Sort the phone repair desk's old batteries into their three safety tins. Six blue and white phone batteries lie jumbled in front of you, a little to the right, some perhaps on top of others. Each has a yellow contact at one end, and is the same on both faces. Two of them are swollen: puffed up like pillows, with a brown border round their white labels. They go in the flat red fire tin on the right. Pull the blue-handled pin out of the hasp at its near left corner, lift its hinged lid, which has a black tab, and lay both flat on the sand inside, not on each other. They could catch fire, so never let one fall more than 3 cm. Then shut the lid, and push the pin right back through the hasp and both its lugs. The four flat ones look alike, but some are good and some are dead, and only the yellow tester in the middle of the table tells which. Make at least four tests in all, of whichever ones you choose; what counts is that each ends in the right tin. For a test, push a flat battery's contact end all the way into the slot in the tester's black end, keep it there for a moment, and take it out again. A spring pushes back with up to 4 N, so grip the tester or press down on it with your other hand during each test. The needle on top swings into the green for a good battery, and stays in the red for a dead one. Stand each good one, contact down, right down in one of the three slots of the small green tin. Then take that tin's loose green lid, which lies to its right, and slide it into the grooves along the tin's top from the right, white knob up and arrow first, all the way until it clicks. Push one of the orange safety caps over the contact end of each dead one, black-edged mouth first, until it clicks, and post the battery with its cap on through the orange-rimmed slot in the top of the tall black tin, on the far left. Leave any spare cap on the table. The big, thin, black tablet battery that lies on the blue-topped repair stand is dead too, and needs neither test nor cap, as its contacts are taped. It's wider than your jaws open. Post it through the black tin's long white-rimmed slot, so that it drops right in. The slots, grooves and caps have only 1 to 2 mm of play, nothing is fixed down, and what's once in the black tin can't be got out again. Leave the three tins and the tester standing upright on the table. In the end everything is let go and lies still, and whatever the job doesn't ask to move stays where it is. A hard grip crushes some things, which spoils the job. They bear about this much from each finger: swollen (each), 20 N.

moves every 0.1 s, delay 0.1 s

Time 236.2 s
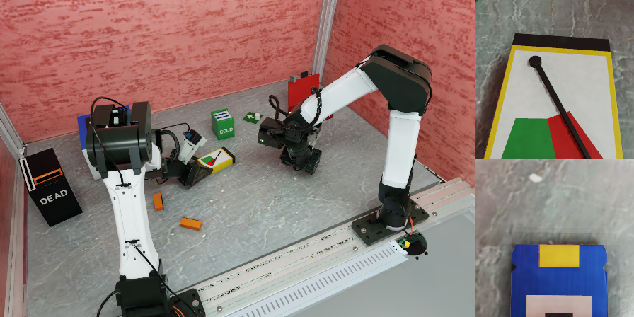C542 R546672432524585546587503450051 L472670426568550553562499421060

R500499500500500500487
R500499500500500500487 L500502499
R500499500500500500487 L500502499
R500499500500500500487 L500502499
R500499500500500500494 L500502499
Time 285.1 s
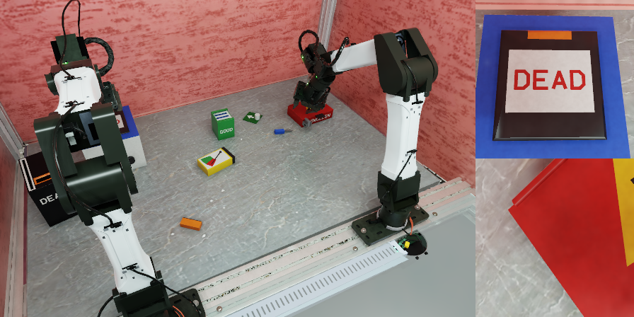C542 R546657483482592536591529470045 L414614423479572566594496534073

R457485461476535480500 L498507492494496500500
R458485468485525483500 L497504493496497500500
R491493472489518485500 L496502496497497500500
R512497481492513488500 L496501496498497500500
R525499487494510490500 L497500498
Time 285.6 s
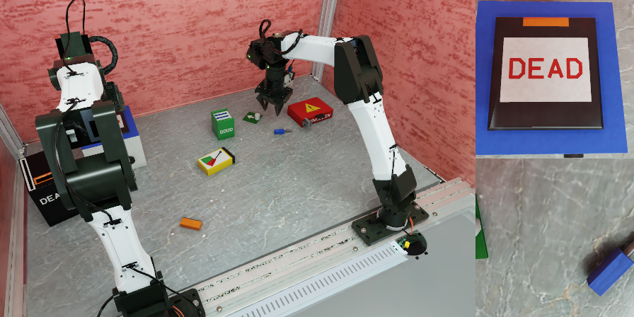C542 R524653476501597522583512445045 L414615422478575562593497536073

R521498491496507492500 L498500499
R517497495497505494500
R515497496498503494500
R511497497498502496500
R507497499499501497500
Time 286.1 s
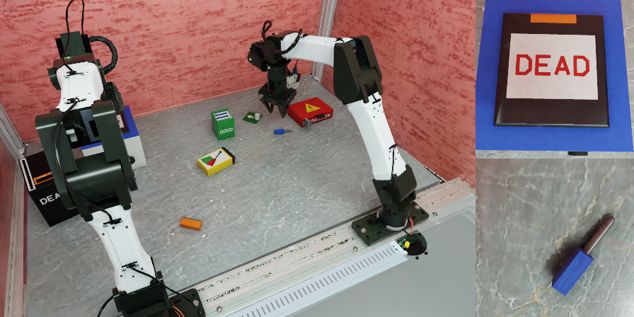C542 R529653474508598519580505440045 L413615421477576561593498538073

R503498499
hold
R500502500
R499502500
R499502500
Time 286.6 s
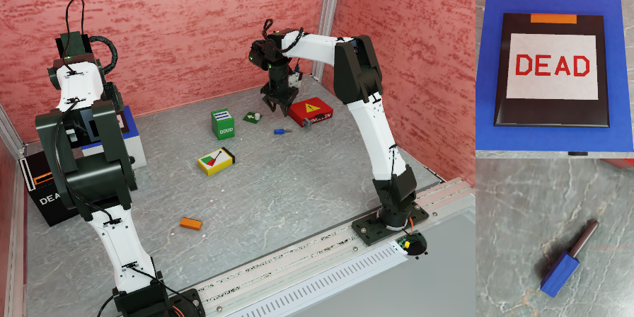C542 R530652474510598519580504440045 L413615421477576561593498538073

R499502501
R499501501
hold
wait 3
R499502500500504501495 L489497512505499503491
R500505500500509501495 L479494523510499505491
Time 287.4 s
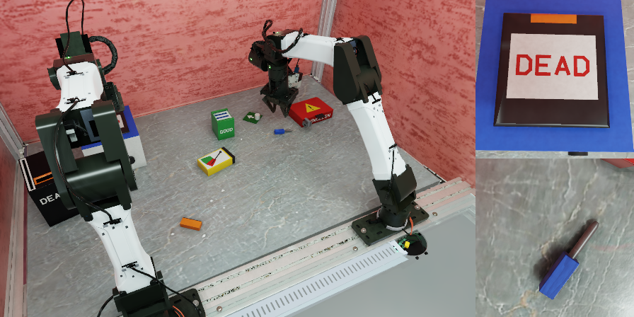C542 R530653474510598518579503439042 L412615423476575562593498538068

R500511500500517501495 L464503531512497506482
R500515501500524501495 L453511533512495506482
R501517502500529501495 L448517534512493506482
R501516503501532501495 L448519534511494506482
R502515501500532501500 L451520533510494506482
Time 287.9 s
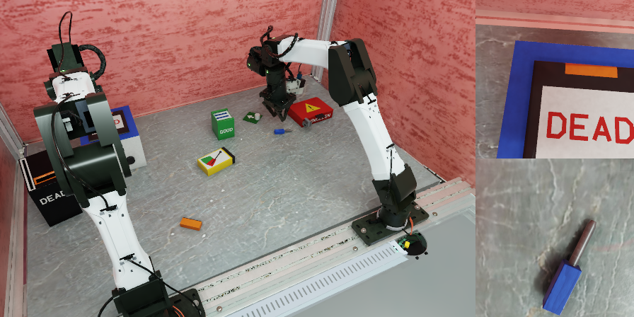C542 R530659475514598515559504419034 L395626434468568566589498545034

R503514500500531500500 L452519531509494506482
R503515498500526500500 L463516525508496505482
R503516496499522500500 L475515519506497504484
R503516496499515500500 L486509512504499503487
R502518496499510500500 L491504508503499502491
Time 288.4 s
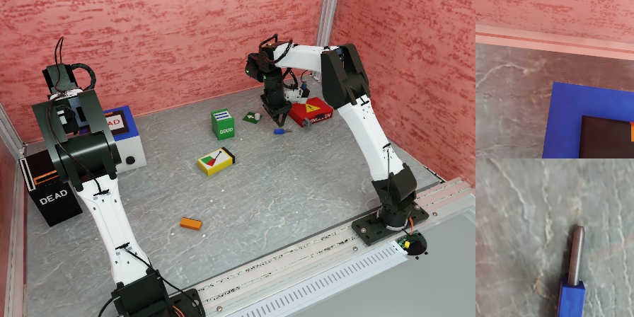C542 R531664476517598512536505407033 L385636441464565567587498549003

R502520496498505500500 L493499505
R502522495498503500500 L494497504
R502518496 L495497502
R501515496 L495497502
R501509497 L496498501
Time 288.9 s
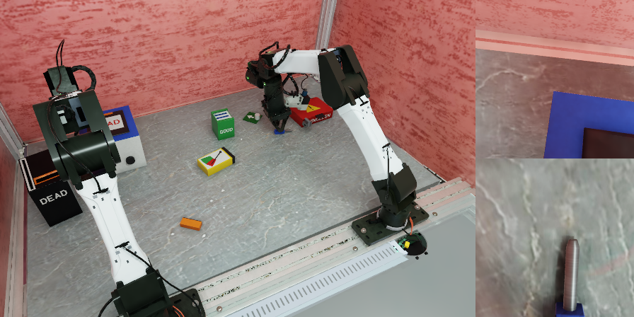C542 R532669476518598512533505406033 L385636442464564568587498549000

R501507496 L496499501
R502507495 L496499500
R502507494497501499500 L496500500
R503507494497501499500 L497500499
R503506494497501499500
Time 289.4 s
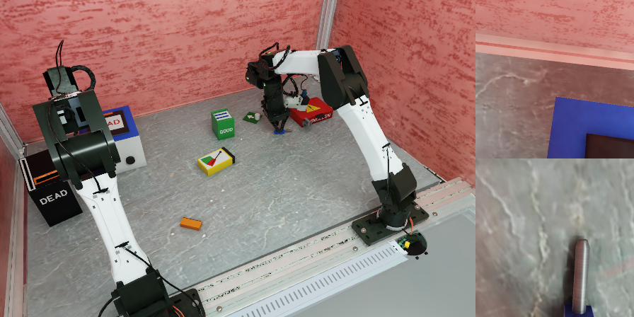C542 R531670477517598512533506406033 L384636443463563568587498549000

R502505494
R501503495
R501502496
R501501497
hold
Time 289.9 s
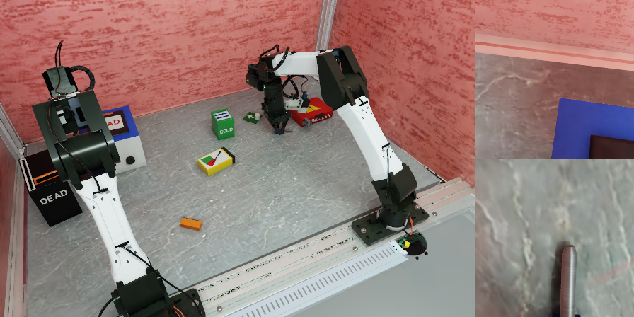C542 R532672475518598510532504405033 L383636443463563568587498549000

hold
hold
R500499500500500500494
R500499500500500500494
R500499500500500500487
R500499500500500500487
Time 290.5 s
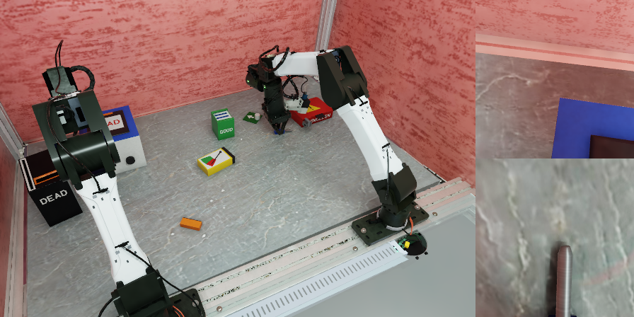C542 R532672475518598510532504405023 L383636443463563568587498549000

R500499500500500500487
R500499501500500500490
R499499501500500500492
R499499501500500500493
R499499501501500501495
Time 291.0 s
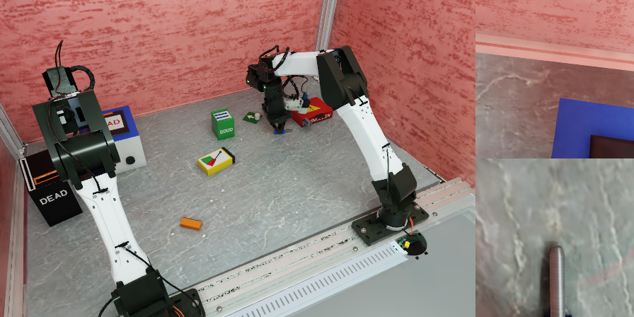C542 R532672475518598509532503405012 L383636443463563568587498549000

R499499502501500501495
R499499502501500501504
R499499502
R499499502
R499499501
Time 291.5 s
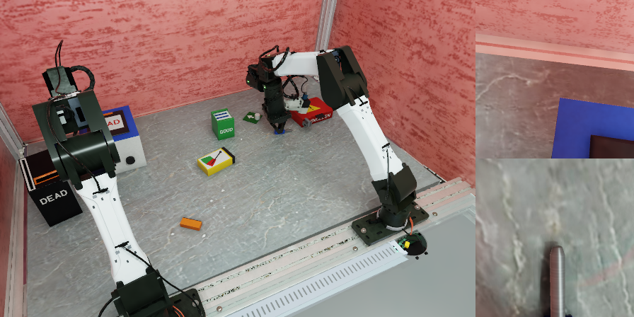C542 R532672475518598509532503405012 L383636443463563568587498549000

R499499501
R499499501
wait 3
R502495497499500499500 L502503498498500499500
R505490493497500498500 L503506496497500498500
R504481499499497497500 L505511491494500496500
R503473505502494497500 L507516488492500495500
R513458507505489495500 L509519485490500494500
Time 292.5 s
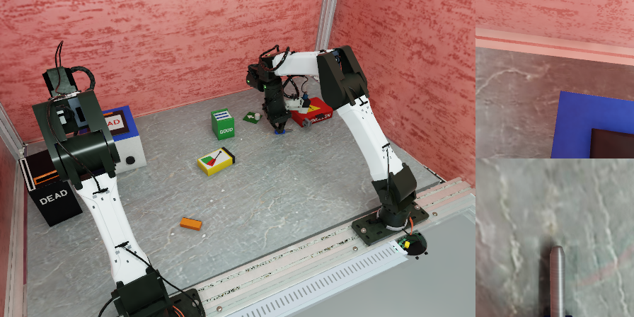C542 R532670475518598510533503406012 L384638441464566566587498549000

R524449507508485493500 L510520484489500494500
R536453498506486490500 L515518488490502494500
R541460492504488489500 L519515493491503495500
R530474493502491490500 L524510500494505497500
R518486497501493492500 L529509503495506497500
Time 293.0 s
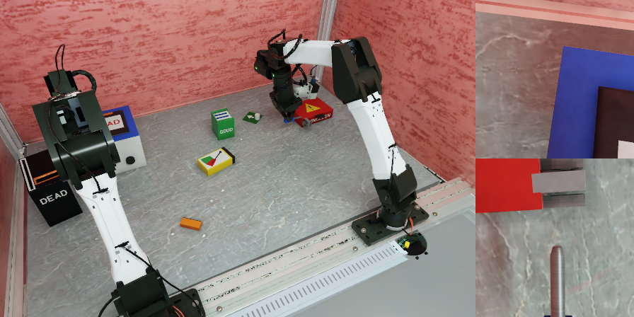C542 R541658474522596516544505410012 L386641438466572561587498550000

R508491500501495494500 L535509507495507497500
R507492499501496495500 L539509509495508497500
R506492499501497496500 L539509509495509497500
R505492499501498496500 L538509508495509497500
R504491500501498497500 L533509506496508497500
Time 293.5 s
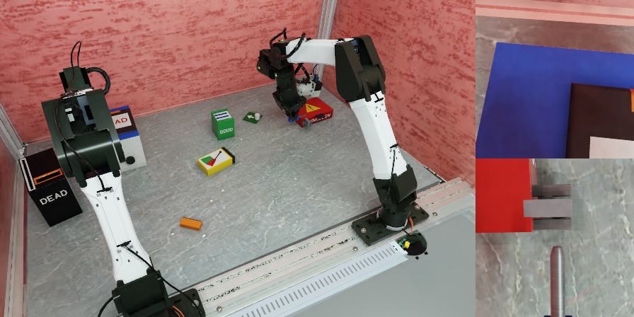C542 R543658474525595517547504412012 L395641443470572563590500544000

R503492499 L530509504496507497500
R501492500 L525509503496506497500
R499493501 L521508502497505497500
R499494502 L510503503500504498500
R498496502 L501498504503502499500
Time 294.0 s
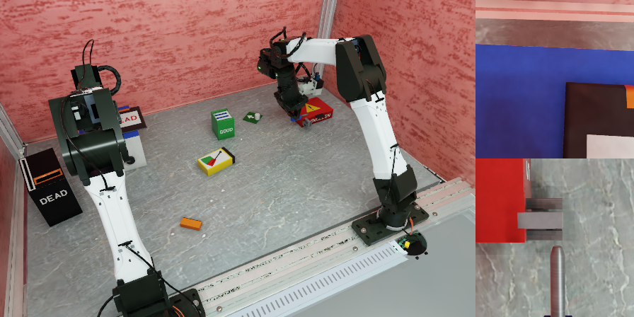C542 R544656474527595517548502412012 L400642445472572563591500541000

R498498502 L494489509507501502500
L489480514512501504500
L492472511513501504500
L495467505512501504500
L514464487504504501500
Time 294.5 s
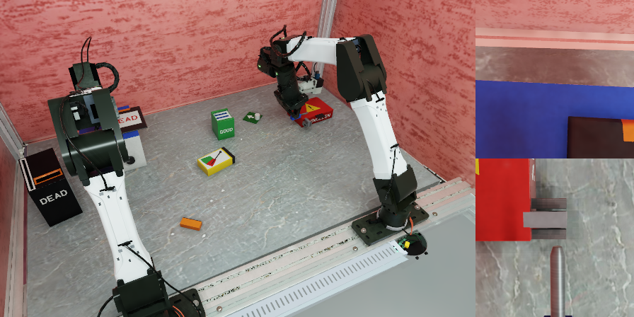C542 R544656474527595518548503412012 L398637448469565570591499541000

L532459471498506499500
L544453460495507497500
L550455454492508497500
L552466453489508495500
L551480452485508494500
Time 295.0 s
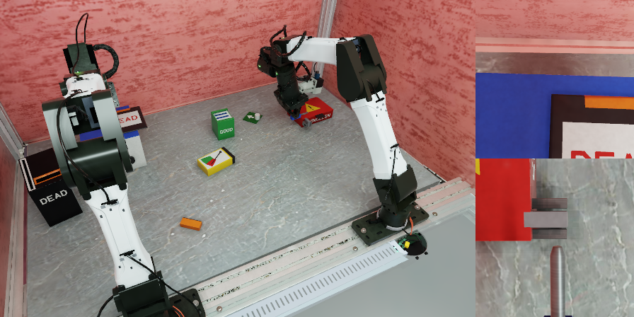C542 R544656474527595518548503412012 L409618437473565571593499537000

L540493458485506494500
L531496466488505495500
L520495478492504497500
L513494487496503498500
L510492493499503499500
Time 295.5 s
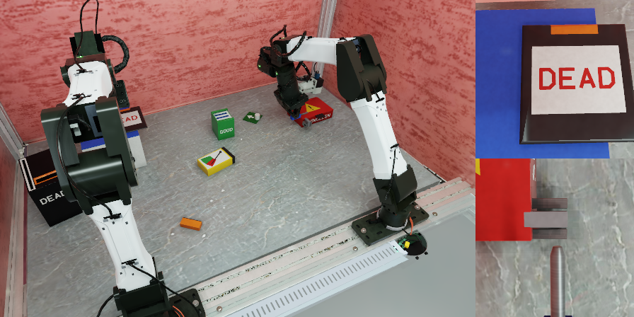C542 R544656474527595518548503412012 L418617426479576562594499534000

L509491495
L508490496
L508490497
L507490498
L505492499
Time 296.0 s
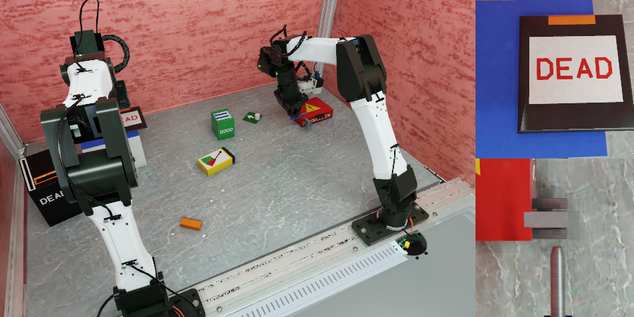C542 R544656475527595518548503412012 L419615425480576562595498532000

L503496500
hold
hold
hold
hold
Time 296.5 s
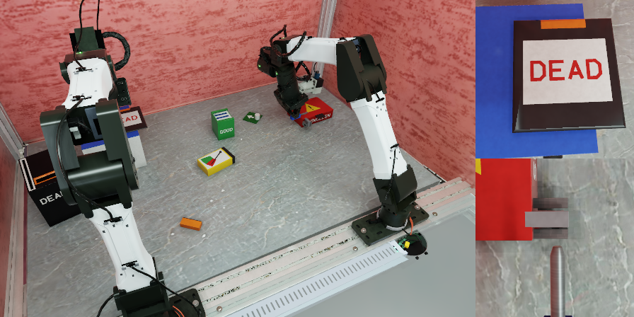C542 R544656475526595518548504412012 L420614425481575563595498531000

R493506501502501502500 L495495509502502510538
R487511503503501503500 L491489519505504519538
R483521501503500502500 L481473530511504533524
R481530496 L470460537515503543500
R490539491498499498500 L474463542514501556500
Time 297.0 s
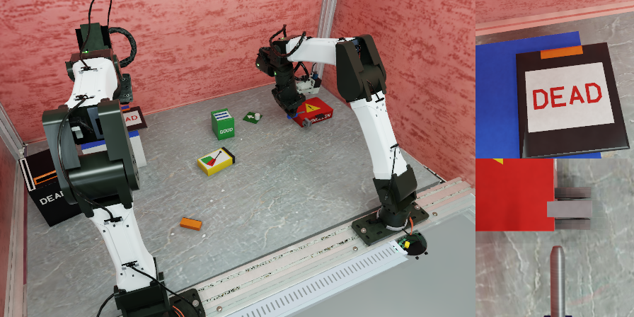C542 R540657476523595523548510413012 L418608431470564571595517525037

R501544491495500496500 L482468546512499565500
R509540493494501496500 L499486540505493569500
R511533495495501496500 L507498533501486570500
R508526495495501496500 L518530515492481563500
R508523496495501496500 L527553499487478556500
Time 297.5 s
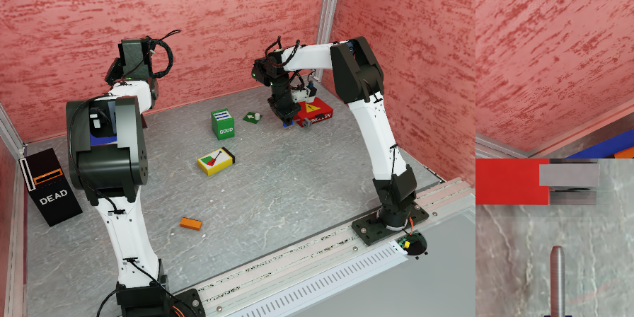C542 R539663475523595522548509413012 L424612448436520574549585520037

R507521496495501496500 L529568482483478544500
R507520496496501496500 L528572473482480535500
R507520496495500496500 L518564471484484526500
R507520496495500496500 L511556474487488519500
R507519495496500497500 L496538484492491511500
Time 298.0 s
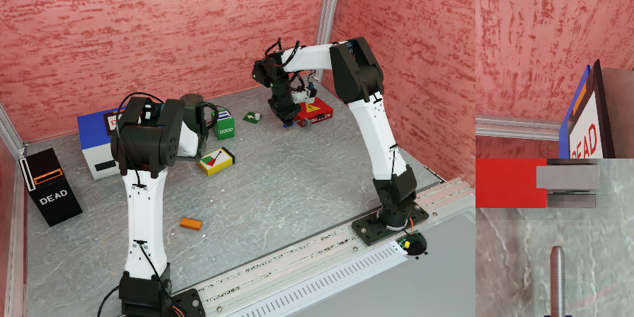C542 R539665475524595521548507413012 L437637443423508564510599500037

R505513496497500498500 L485525492496493506500
R502505497 L477514499499495503500
L472511502500495501500
L471511505500496501500
L474511507501497500500
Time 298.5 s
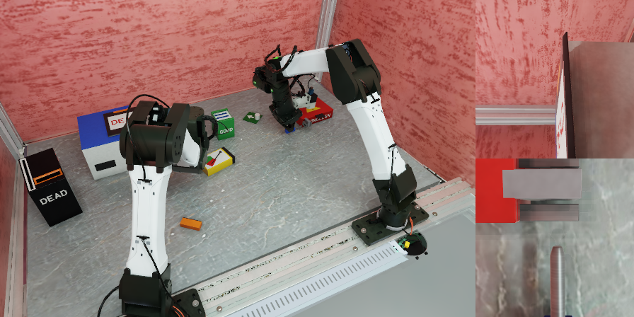C542 R541669473526595519548504412012 L430640442419506558505600497037

L481512506
L486513504
L491513502
L494513501
L495513500
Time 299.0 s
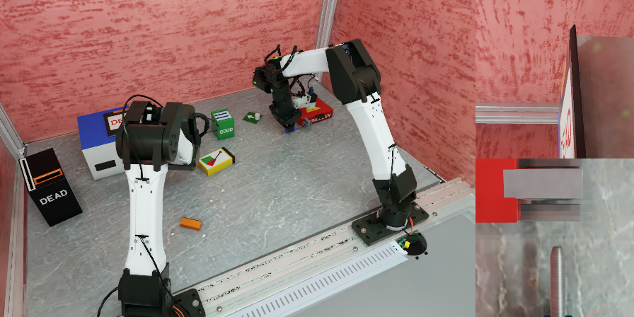C542 R541669473526595519548504412012 L427640444419505558505600498037

L495513500
L495513500
L494513500
L495511499
L496506499
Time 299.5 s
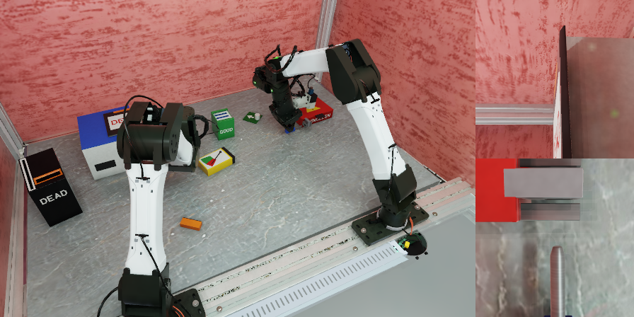C542 R541669473526595518548504412012 L426643444419506558505600496037

hold
hold
hold
hold
hold
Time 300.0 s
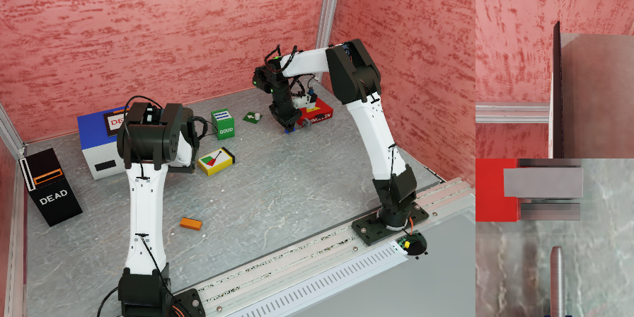C542 R541669473526595518548504412012 L426643444418505558505600498037

L500502500500499500462
L500502500499499500462
L500502500499499500484
L500503499
L500501499
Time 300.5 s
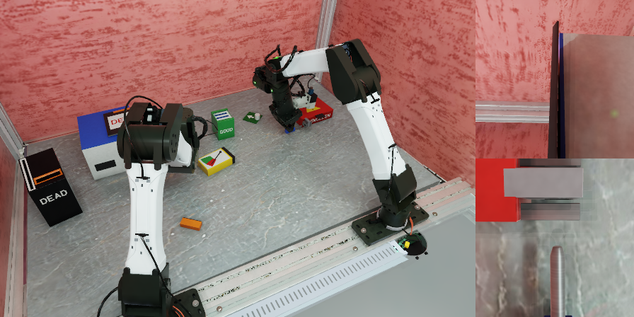C542 R541669473526595518548504412012 L426643444418505558505600499004

L500498499
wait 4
R501499501 L501493500500500500497
L501486499
R502499502 L501475499502500500497
R502499502500501500500 L501465499504500500497
R503500502 L495453498506499499497
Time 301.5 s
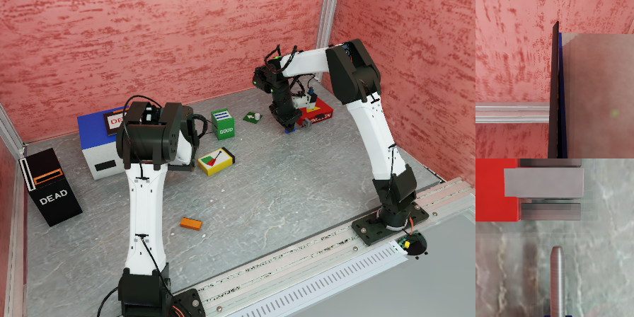C542 R541669473525595518548504413012 L425641444418507557505600494004

R504500503 L490442498509499498497
R505500503500502500500 L469431495513499494496
R505500503 L447425492517499489496
R506500504 L435434487517502481496
R506500504501502500500 L435445485517506474496
